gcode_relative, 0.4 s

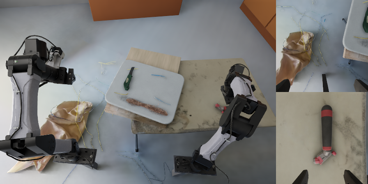R 353 -518 108, 8 -44 -90, -99 -15 -2, 52. L 278 346 312, 46 -3 -89, -2 -100 3, 92. Camera -130 -11 907, 52 2 -85, 7 -100 2

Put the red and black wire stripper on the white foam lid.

T1 G91 G1 X0.1 Y-0.5 Z0.0 A0.1 B0.0 C-0.2 S53.0
